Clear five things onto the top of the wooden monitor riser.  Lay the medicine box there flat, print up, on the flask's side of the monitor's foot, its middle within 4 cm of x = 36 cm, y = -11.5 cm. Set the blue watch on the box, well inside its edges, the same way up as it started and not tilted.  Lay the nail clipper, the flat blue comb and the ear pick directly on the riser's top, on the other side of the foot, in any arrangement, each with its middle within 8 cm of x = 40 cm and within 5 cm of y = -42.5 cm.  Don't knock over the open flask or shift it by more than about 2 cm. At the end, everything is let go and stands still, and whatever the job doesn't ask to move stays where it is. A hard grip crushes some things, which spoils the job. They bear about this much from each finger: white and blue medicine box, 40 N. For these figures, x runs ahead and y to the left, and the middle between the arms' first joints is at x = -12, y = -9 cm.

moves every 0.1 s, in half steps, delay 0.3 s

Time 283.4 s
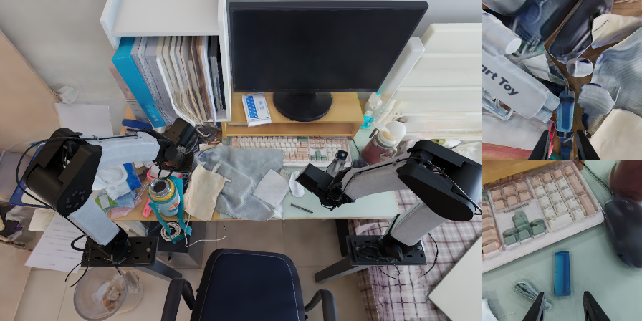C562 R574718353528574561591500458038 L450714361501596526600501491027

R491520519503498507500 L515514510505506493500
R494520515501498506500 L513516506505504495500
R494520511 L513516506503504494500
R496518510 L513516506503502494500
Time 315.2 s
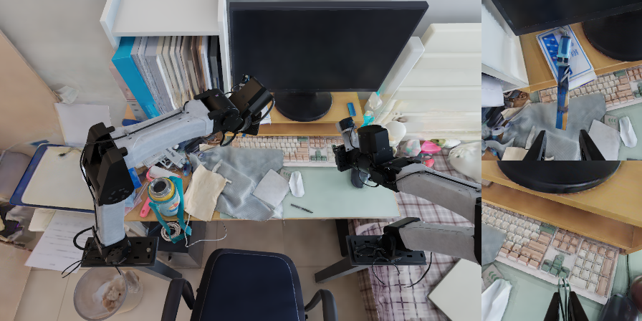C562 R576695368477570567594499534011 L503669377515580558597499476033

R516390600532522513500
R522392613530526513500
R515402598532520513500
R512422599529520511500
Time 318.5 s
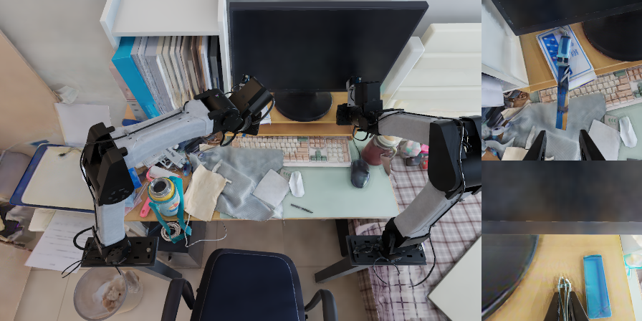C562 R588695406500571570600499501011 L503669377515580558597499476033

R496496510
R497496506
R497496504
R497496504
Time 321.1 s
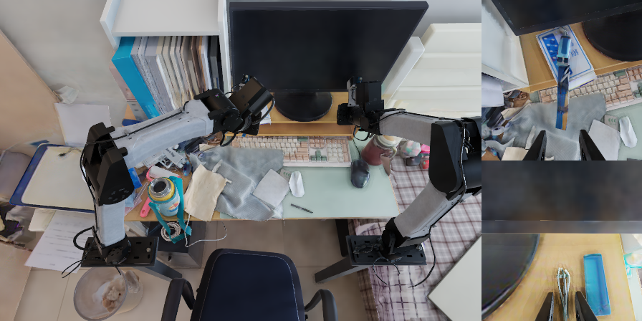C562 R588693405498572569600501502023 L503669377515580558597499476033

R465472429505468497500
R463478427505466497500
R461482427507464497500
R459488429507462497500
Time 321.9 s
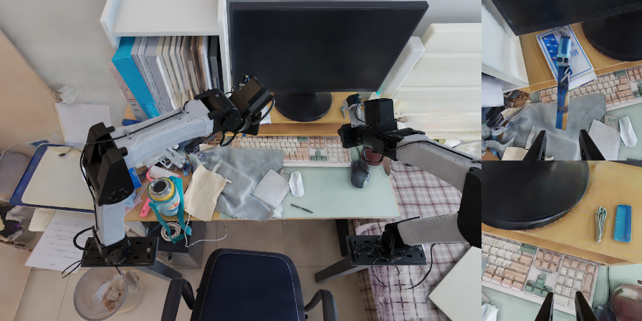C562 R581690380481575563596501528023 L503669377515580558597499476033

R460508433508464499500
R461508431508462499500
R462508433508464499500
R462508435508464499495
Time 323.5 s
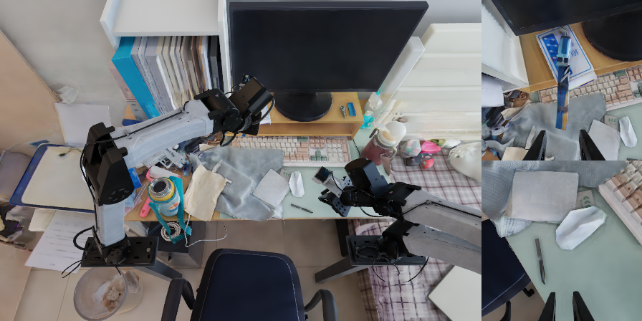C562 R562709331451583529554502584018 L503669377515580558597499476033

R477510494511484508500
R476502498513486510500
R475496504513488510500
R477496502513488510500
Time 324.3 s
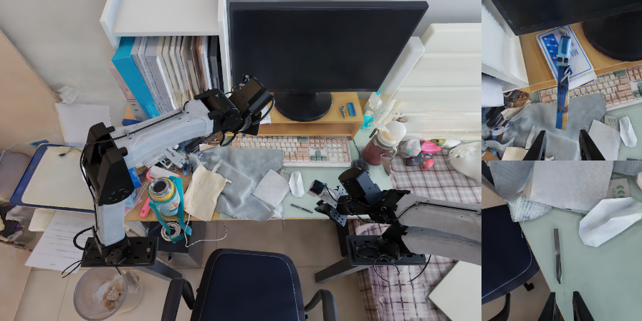C562 R560716326449583522544503590018 L503669377515580558597499476033

R480486509511494510500
R482486509511496510500
R485488508509496508500
R485486508509496508500
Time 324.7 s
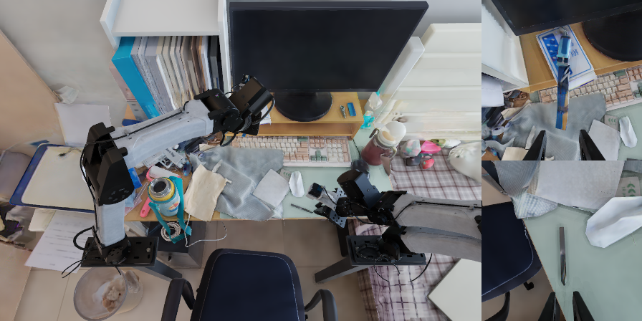C562 R560718325448583521541503591018 L503669377515580558597499476033

R489488506507498507500
R493492505507498505500
R495494503503498505500
hold
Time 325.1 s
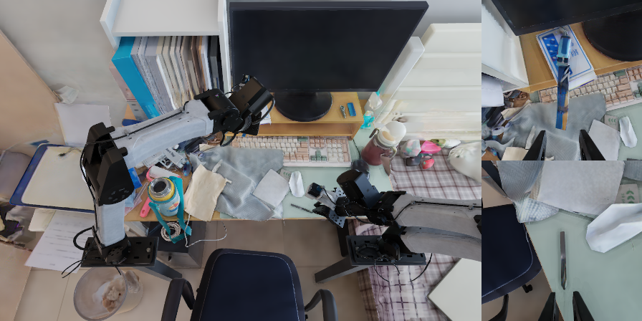C562 R558717325446582522540502592018 L503669377515580558597499476033

hold
hold
hold
hold
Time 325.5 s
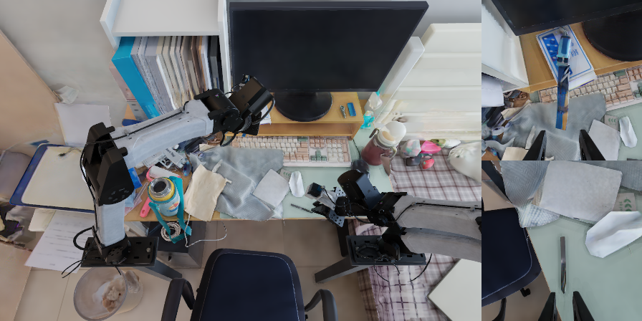C562 R558716325444580522538501592018 L503669377515580558597499476033

R493506503
R483512505
R476524508500498498500
R472524512
R472514520508502503500
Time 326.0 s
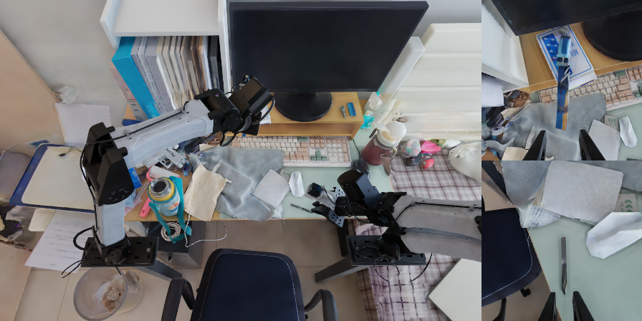C562 R557717325444580522538501593018 L503669377515580558597499476033

R474508524509504508500
R478506525509504508500
R483510519507504505500
R488504514506504503500
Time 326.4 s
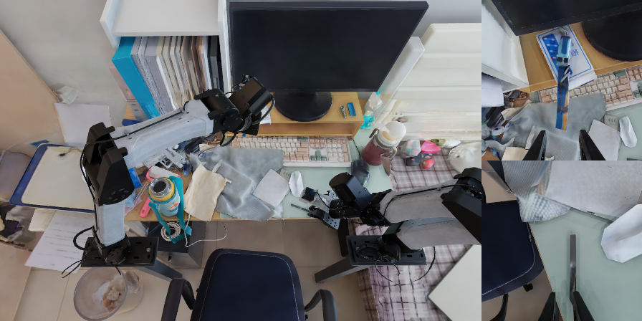C562 R555723324446582518535503594018 L503669377515580558597499476033

R492506511506504503500
R496510510504504503500
R501514506
R501514504
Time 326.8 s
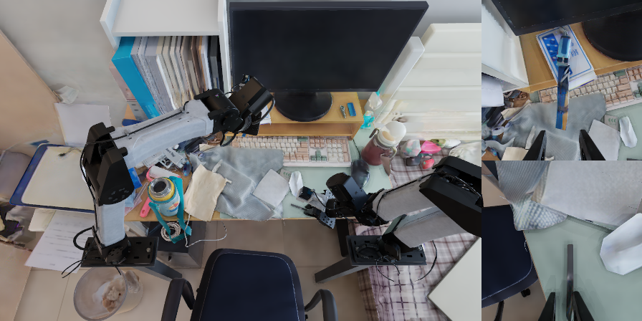C562 R553724326444580519535502594018 L503669377515580558597499476033

R501510506
R501508504
R504506503
R506506499501504496495
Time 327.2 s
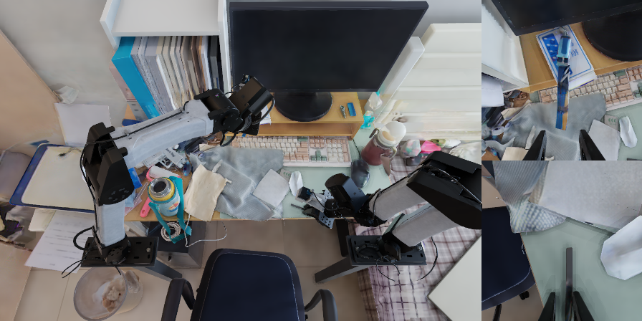C562 R552726327443580520535501594018 L503669377515580558597499476033

R508508499501504496495
R508508499499504496500
R506508499
R506506499
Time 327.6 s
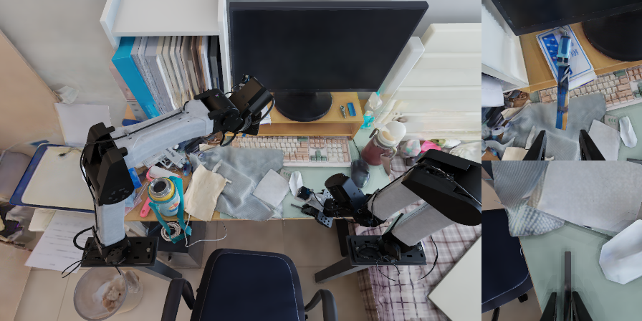C562 R552726327442579521535501594015 L503669377515580558597499476033

R506506499
R507506497499502496495
R507506497499502496495
R507506497499500496495
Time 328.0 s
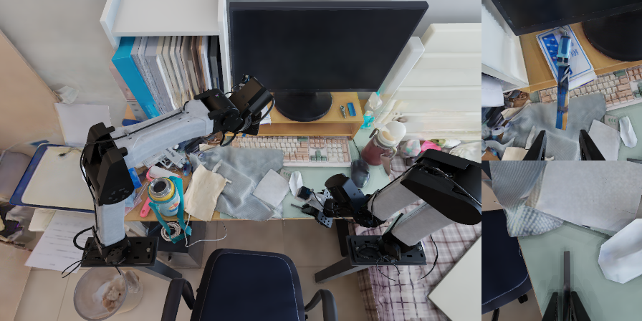C562 R552726327442579522536501593014 L503669377515580558597499476033

R507506497498500498495
R507506497498500498495
R507506497499500496495
R507506497499500496495
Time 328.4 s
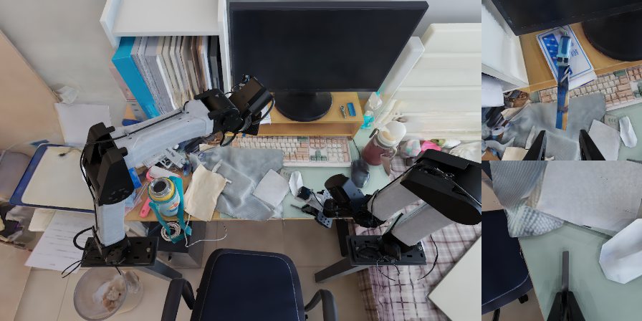C562 R551726327442579521536501593007 L503669377515580558597499476033

R507506497499500496495
R507506497498502498507
R507506497
R507506497
R507506497
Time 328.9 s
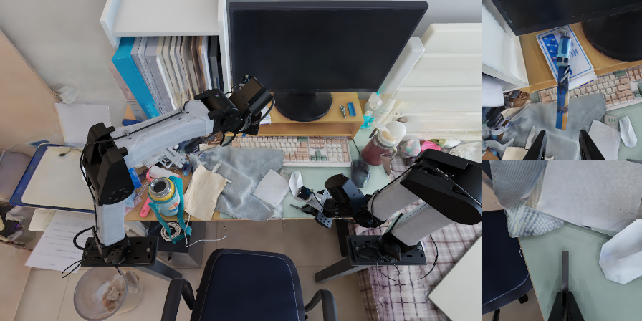C562 R551726327442579522536501593006 L503669377515580558597499476033

R507506497
R507506497
R507506495
R507506495
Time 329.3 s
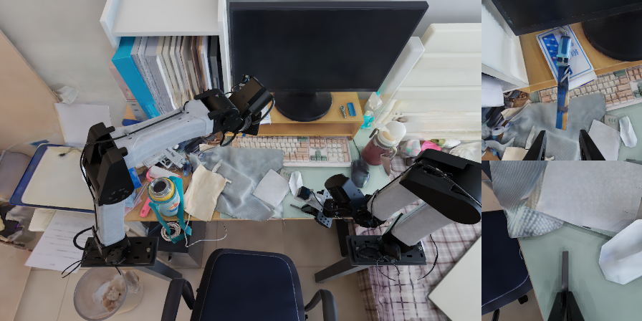C562 R551726327442579522536501593006 L503669377515580558597499476033

R507506495
R507506495
R507506495
R509506497
R507506497
R507496495
R507488495
R507460497
R502436498
R499410520503506507500
R500400538505512509500
R518406564506526511500
R530410578508534513500
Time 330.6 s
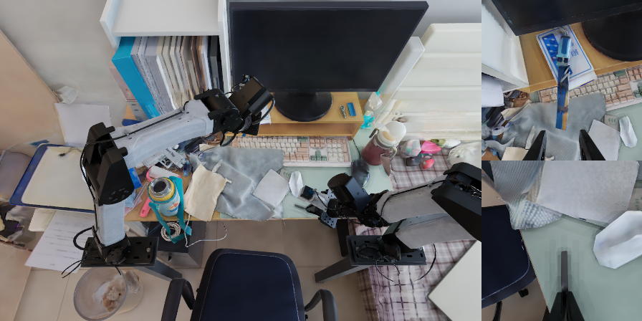C562 R554721327445580523538499593006 L503669377515580558597499476033

R534410591512538516500
R526402599515538521500
R521390609521540524500
R520384615524540526500
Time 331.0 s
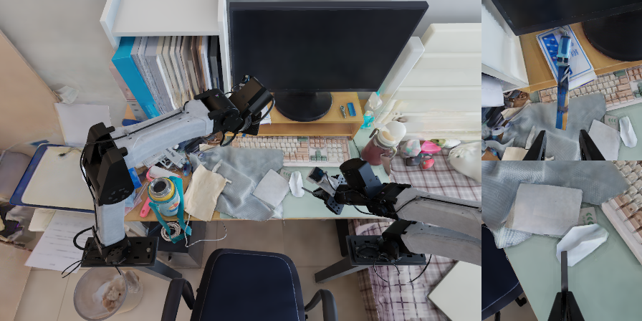C562 R559709336448578534553497585006 L503669377515580558597499476033

R521378619528542527500
R523374621530544527500
R525376622530544525500
R527374624530546525500
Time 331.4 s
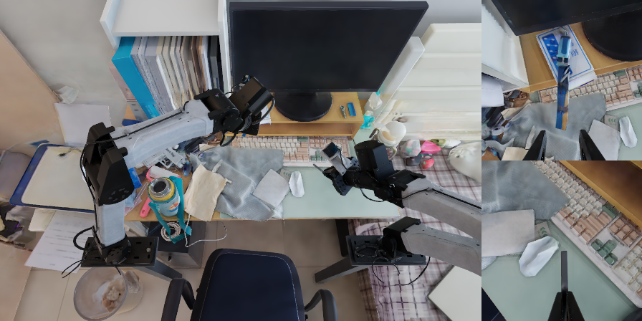C562 R566698351455574549571497570006 L503669377515580558597499476033

R523382621531544523500
R520388617531542523500
R514400600529534521500
R516408602527536519500
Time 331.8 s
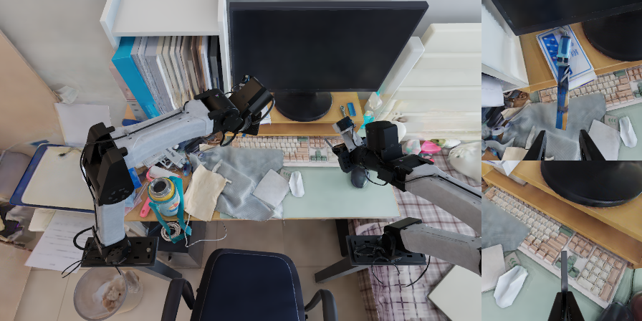C562 R572688366465569563586497551006 L503669377515580558597499476033

R519412608526540516500
R513420595526532514500
R515434598522536514500
R516446600518540511500
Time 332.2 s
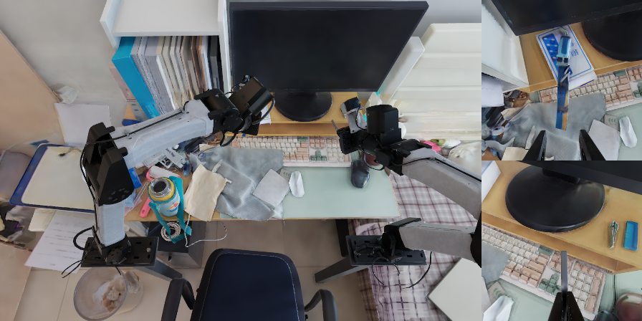C562 R576682378475567570594499534006 L503669377515580558597499476033

R510448591518534511500
R508460588516534511500
R508472586513534510500
R506490586507528509500
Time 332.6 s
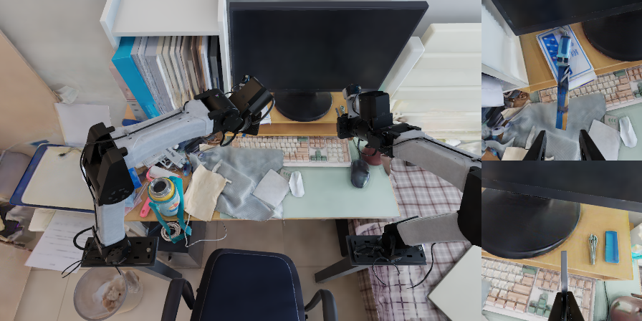C562 R579682389489568572599498517006 L503669377515580558597499476033

R504500574505522509500
R502492553509514509500
R501488545511510510500
R499482544513506510500
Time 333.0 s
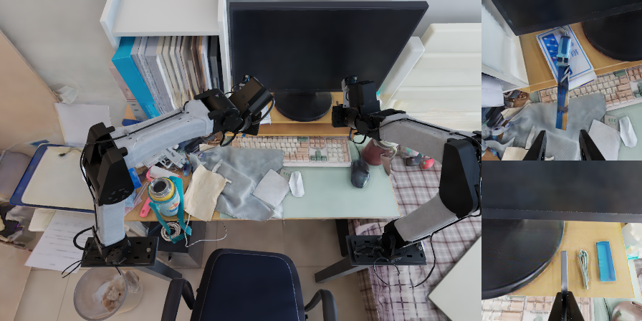C562 R581687399500571570600497502006 L503669377515580558597499476033

R495480546513504510500
R493478545515502510500
R491472543515500510500
R489472541516500511500
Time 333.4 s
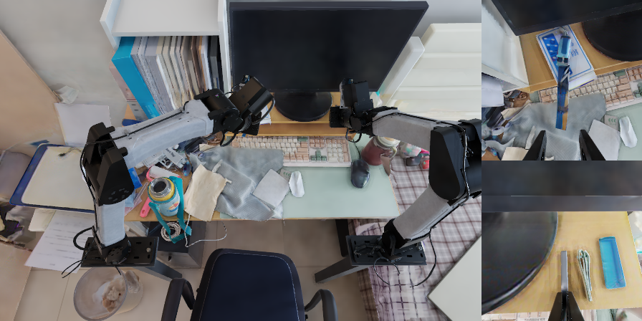C562 R582693401504575566600497498006 L503669377515580558597499476033

R490478537515500510500
R489484533515500510500
R489490531513500510500
R489494529513500510500
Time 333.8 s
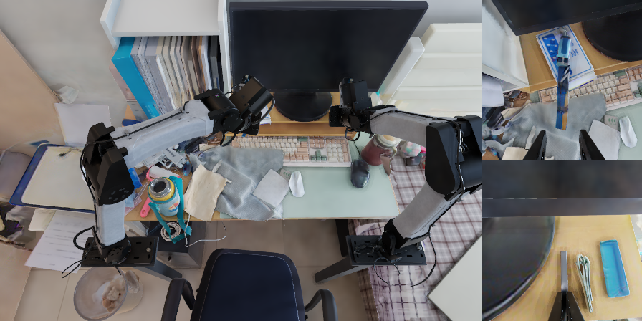C562 R583695403505576565600497497006 L503669377515580558597499476033

R490492527511500510500
R491494521509500509500
R493494517507498509500
R493494517507498509500
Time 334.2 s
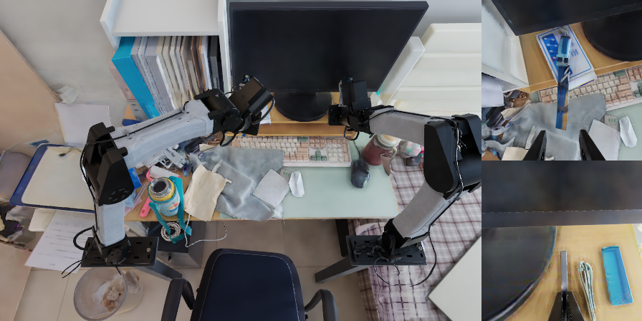C562 R582694405504574567600498496006 L503669377515580558597499476033

R493494517507498509500
R493494517507498507500
R492492513507498507500
R492492509505498505500
R495492507
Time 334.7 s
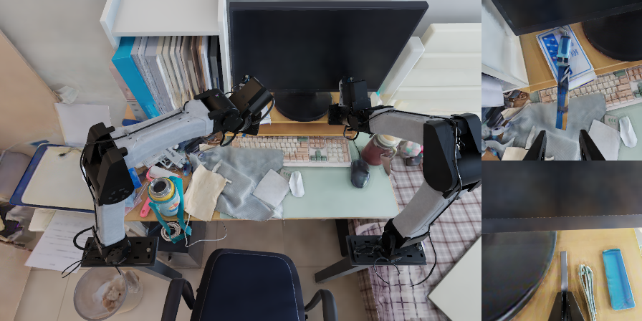C562 R582695405503573568600499496006 L503669377515580558597499476033

R495492505
R497492504
R497494504
R499494504
